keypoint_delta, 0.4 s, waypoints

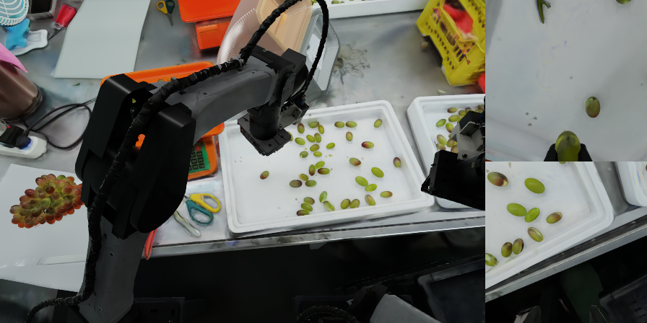R 322 462 160, 5 99 15, 94 1 -34, 34. L 24 555 298, 0 100 -1, 61 0 -80, 15. Camera 654, -4 90 43, 100 4 0

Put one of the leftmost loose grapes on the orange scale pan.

R500500500500500500500500500 L456430515496500503502500496
